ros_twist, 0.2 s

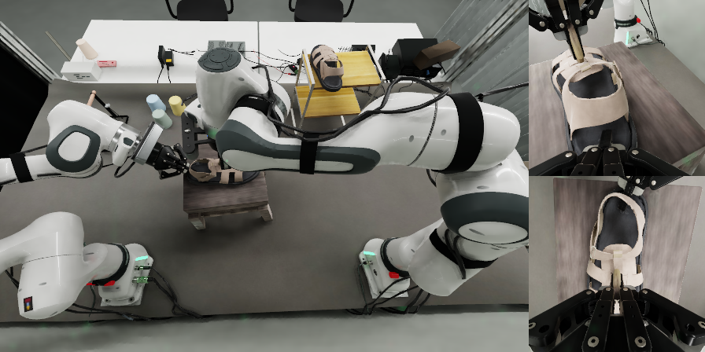R 278 100 353, -3 13 -99, 98 18 0, 5. L 270 215 304, -20 -76 -62, -96 27 -2, 1. Camera -22 -8 932, 40 -3 -92, -2 -100 2

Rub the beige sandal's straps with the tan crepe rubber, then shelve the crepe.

right_twist: {linear: {x: -0.007, y: 0.037, z: 0.009}, angular: {x: 0.01, y: 0.01, z: -0.01}}
right_gripper: {position: 0.000}
left_twist: {linear: {x: 0.000, y: 0.000, z: 0.000}, angular: {x: 0.00, y: 0.00, z: 0.00}}
left_gripper: {position: 0.000}
